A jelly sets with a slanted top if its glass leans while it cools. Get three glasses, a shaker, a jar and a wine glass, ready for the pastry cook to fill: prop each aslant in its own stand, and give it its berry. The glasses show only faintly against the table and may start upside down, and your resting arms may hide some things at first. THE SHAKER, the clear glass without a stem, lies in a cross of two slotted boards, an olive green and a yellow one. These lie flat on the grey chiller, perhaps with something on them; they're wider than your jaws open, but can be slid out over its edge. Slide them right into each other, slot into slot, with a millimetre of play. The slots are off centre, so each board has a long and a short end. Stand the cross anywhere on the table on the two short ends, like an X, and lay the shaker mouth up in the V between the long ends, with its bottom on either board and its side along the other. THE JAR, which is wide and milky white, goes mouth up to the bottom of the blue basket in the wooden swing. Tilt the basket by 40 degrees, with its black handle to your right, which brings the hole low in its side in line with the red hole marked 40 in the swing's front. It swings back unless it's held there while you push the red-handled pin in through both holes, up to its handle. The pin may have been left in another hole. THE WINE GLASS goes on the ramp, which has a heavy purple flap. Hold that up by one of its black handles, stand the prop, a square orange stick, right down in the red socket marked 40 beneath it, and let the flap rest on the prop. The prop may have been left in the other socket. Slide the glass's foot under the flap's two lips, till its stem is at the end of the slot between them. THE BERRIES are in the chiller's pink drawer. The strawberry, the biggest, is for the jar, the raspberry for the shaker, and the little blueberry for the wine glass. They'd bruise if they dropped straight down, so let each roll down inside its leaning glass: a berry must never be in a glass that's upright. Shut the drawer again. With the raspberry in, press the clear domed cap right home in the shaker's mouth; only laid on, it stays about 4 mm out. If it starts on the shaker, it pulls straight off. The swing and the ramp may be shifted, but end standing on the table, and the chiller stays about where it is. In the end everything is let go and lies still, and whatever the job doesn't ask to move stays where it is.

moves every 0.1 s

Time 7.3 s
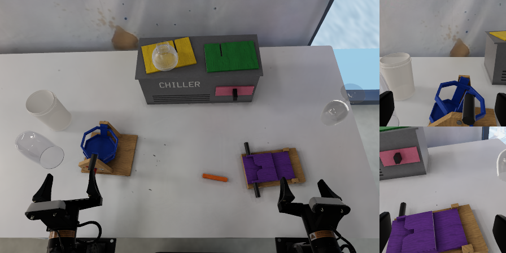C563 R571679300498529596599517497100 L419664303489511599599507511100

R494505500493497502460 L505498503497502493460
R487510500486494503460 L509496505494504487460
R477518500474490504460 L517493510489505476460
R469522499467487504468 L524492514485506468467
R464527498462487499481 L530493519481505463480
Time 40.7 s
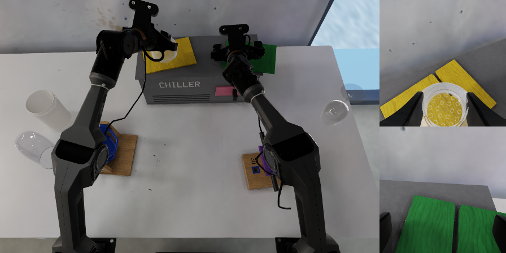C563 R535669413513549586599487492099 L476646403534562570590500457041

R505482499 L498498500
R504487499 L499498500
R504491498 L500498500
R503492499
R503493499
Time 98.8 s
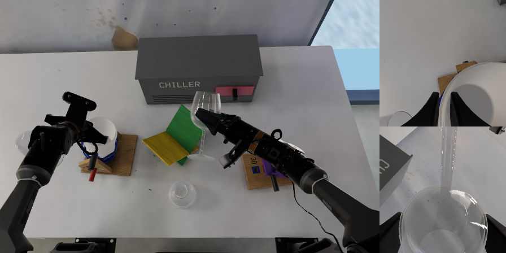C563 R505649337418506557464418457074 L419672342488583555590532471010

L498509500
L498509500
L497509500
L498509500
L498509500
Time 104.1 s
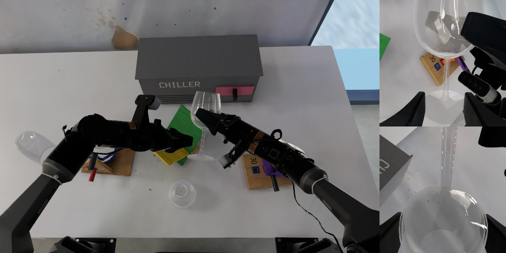C563 R505649337418506557464418457074 L494649320577561517561436454037

L501499498
hold
hold
hold
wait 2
L507504503
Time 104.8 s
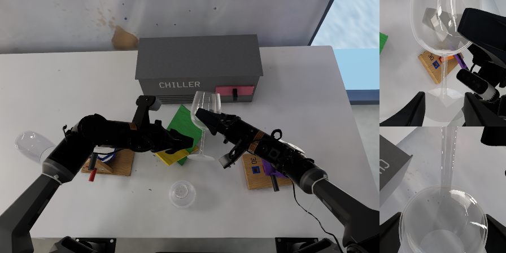C563 R505649337418506557464418457074 L495650319577562515561436453037

L514509506
L520514509
L522517512
L520515511
L517513510
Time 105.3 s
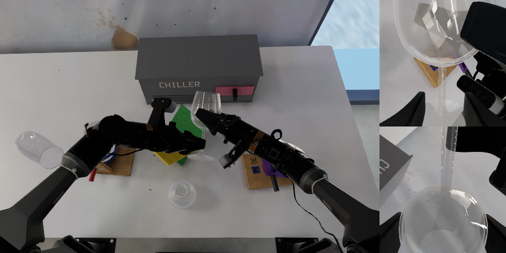C563 R505649337418506557464418457074 L503655320577562514560435453037

L513510508
L511509508
L507505506
L503503506
L501501505501498500462
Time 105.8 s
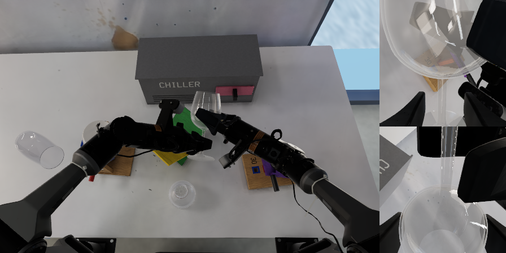C563 R505649337418506557464418457074 L506658321577562514560435453030

L500500505501498500462
L500500505501498500477
L501499503501498500492
L500499503501498500492
L500499503501499500492
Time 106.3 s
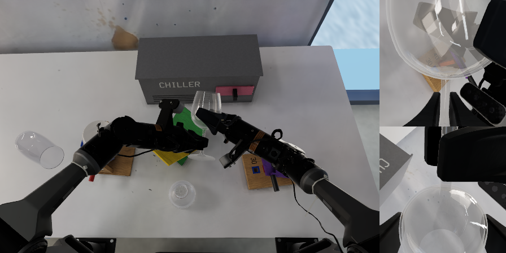C563 R505649337418506557464418457074 L506658322577562515561435454008

L500499503
L500499502
L500499502
L500499502
hold
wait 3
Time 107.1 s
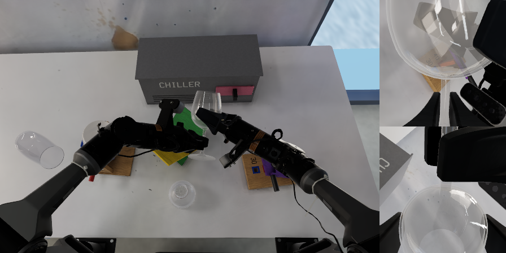C563 R505649337418506558463418457074 L506658322577562515561436454008

R499501500500500500527
R499501500500500500527
R500501500500500500518
R502501502 L499501497
R502501502 L499501496
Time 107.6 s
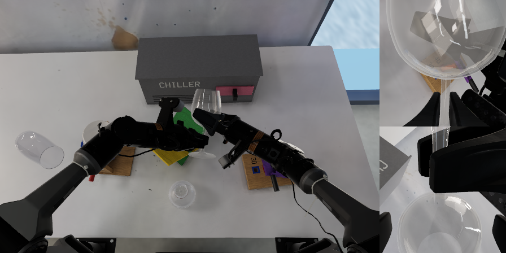C563 R504648337418506557464418456099 L506658323577562517562436454008

R502501502 L499501497
L499501497
L500501496
L500501497
R510501494 L500500498
R521500489
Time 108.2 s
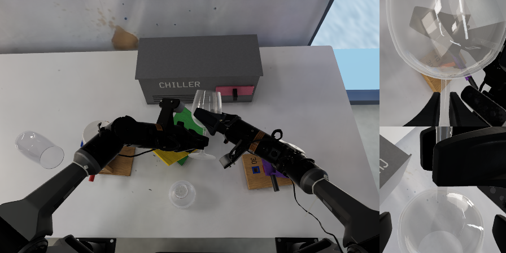C563 R506648337418505557464418456099 L506658322577562516561436453008

R531500479
R536499472
R531500472
R524501476
R513501484
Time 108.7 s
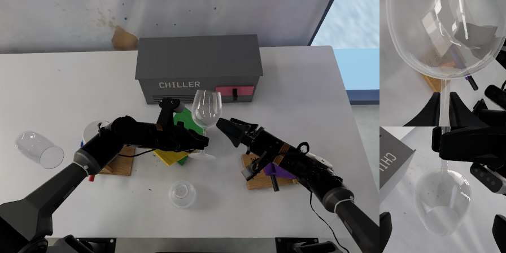C563 R518647329418505558464418456099 L506658322577562516561436453008

R506502490
R502502494
R501502495
R501502496
R501502496
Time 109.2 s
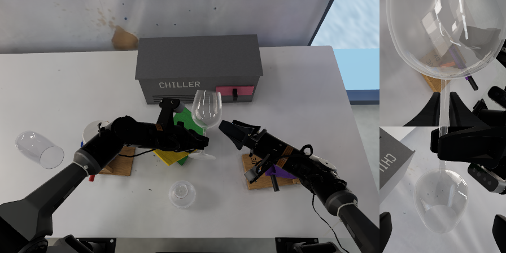C563 R519647328418505557464418456099 L506658322577562516561436453008

R500502497
R500501498
hold
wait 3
R508495506498507502500
R517489511495513504500
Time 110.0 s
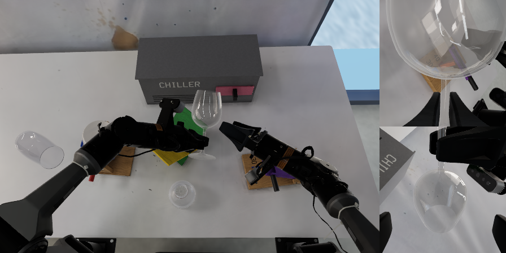C563 R520646327419505559464417457099 L506658322577562516561436453008

R533482518490524510500
R545477522487531515500
R554476519485534520500
R557478514484534524500
R558482505483532527500
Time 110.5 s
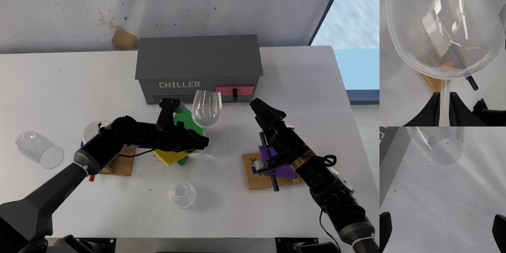C563 R536637332444501583470406481099 L506658322577562516561436453008

R558486499483530529500
R555492492483528532500
R552496487484526533500
R548502481484524535500 L511500503505504503492
R544507477484522536500 L523499505510509507492
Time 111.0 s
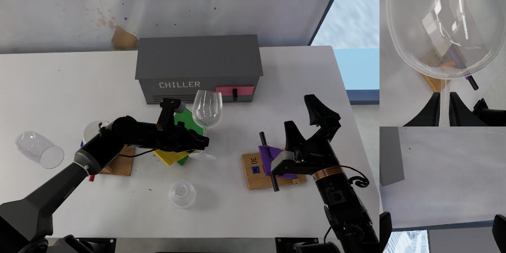C563 R559632327482503598516401506099 L508658322576563515561438451008

R538513473484520537500 L539498510517514512492
R533517470484518537500 L550499514522517515492
R527521466484516538500 L558503515526517515492
R522525464484515538500 L562506515528517514492
R514529462483513539500 L566512510530517511492
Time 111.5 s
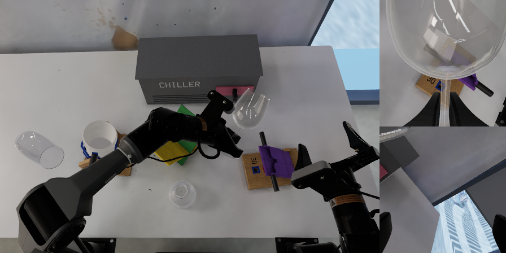C563 R570636315499515599561422513099 L527659324568572515555465424008

R508532460483511539500 L570516507531516508492
R500535457482509539500 L572519500530517505492
R494536454482508539500 L572520494530517503492
R487538452480506538500 L559519490525515500492
R482539451480504537500 L546518489522513499492
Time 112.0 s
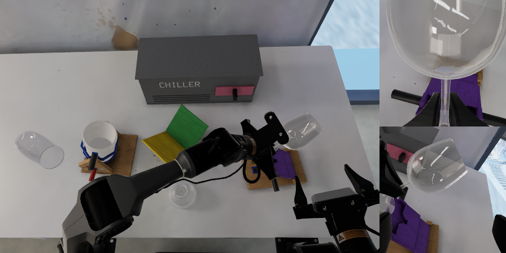C563 R570651295496538592595474515099 L555672320565572525532503405008

R482532459483502529500 L522514496515508498492
R484524468487500522500 L505511503509503497492
R489513482492499512500 L499505506505501496492
R494506491495499505500 L500498507504500496492
R497503496497499501500 L503490506503499496492
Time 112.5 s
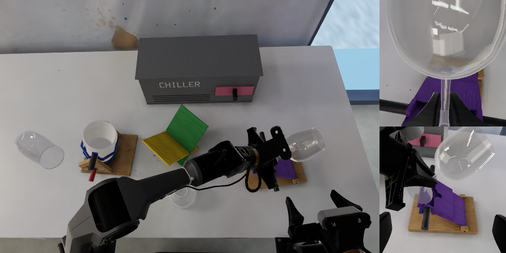C563 R566658286488548587599500514099 L557678318566570526526511404008

R498501498 L503489506503499496492
R498500498 L503490505502499496492
R499500498 L503490505503499496492
L503491505502499497492
L502495503
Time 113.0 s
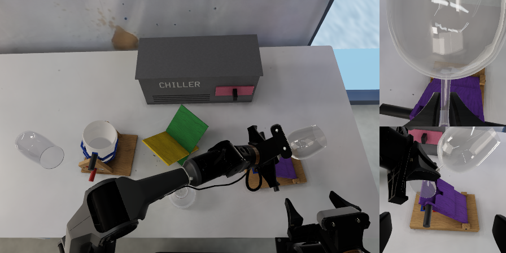C563 R565659285487549586599501514099 L558676319568568528527512404008

L500498502
L500498502
L501498501
hold
hold
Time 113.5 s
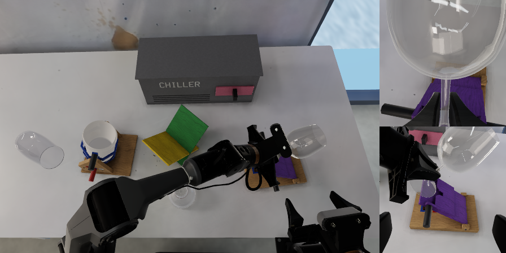C563 R565658285487549586599500515099 L558676319568568528527512405008

hold
hold
hold
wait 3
L498504500
L496506500500500499492
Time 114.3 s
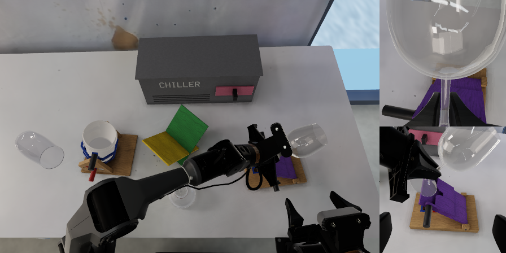C563 R565658285487549586599500515099 L558675319569567528527512405008

L496507500
L495509500
L495509501500500499492
L495508501
L499507500
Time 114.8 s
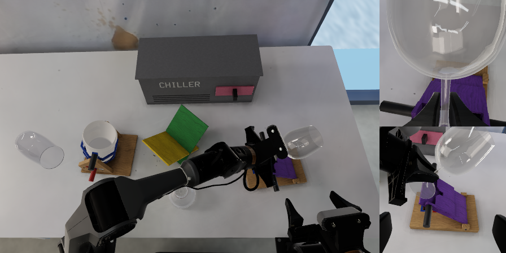C563 R565658285487549586599500515099 L557678319569566528527513405008

L503506499
L505507498
L506509499
L507510500
L507509499
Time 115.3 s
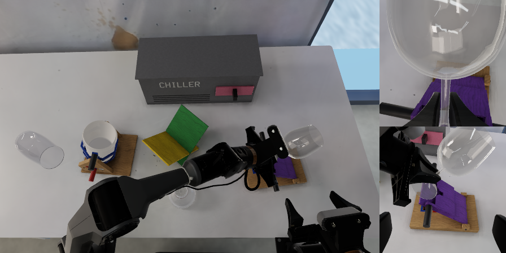C563 R565658285487549586599500515099 L558679320569566529528512405008

L508508499
L509508499
L508508499
L508508498
L508509498
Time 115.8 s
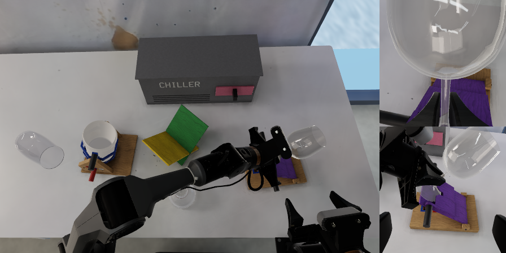C563 R565658285487549586599500515099 L560681321569566529528512405008

L508508498
L508508499
L508508498
L507508498
L508508499
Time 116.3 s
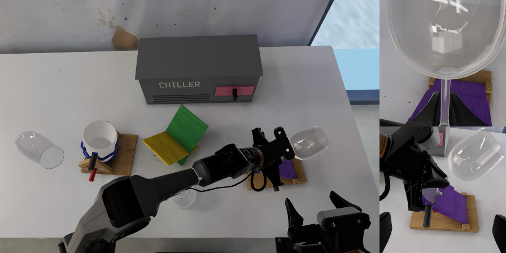C563 R565658285487549586599500515099 L563683321569566529528512405008

L509509499
L508508499
L508508499
L508508500
L507508500
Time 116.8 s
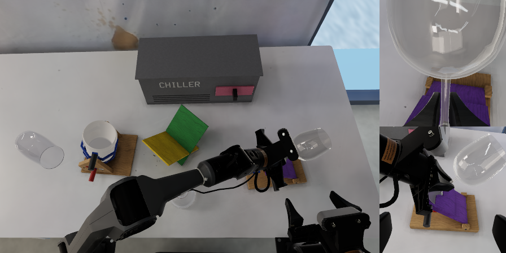C563 R565658285487549586599500515099 L565685321569566529528512405008

L507508500
L508509500
L507508500
L505506500
L504505500
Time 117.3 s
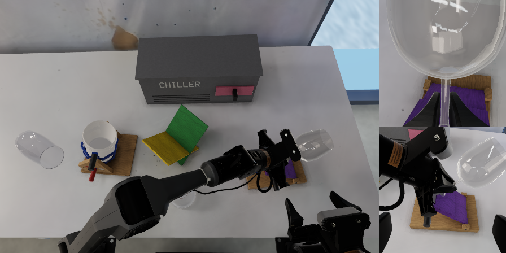C563 R565658285487549586599500515099 L567686321569566529528512405008

L503505500
L503505500
L503505500
L503505500
L503505500
L503505500
L503505500500500500530
L503505500500500500530
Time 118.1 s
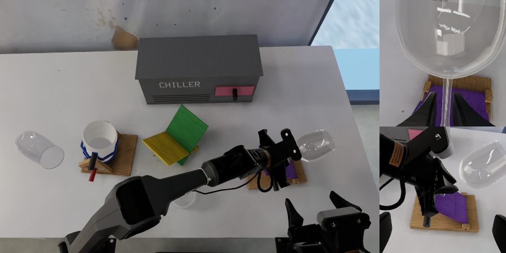C563 R565658285487549586599500515099 L568686321570565529528512405024

L502506499500501500522
L498510497
L497511497499501503500
L497509497498500503500
L497507497498500502500
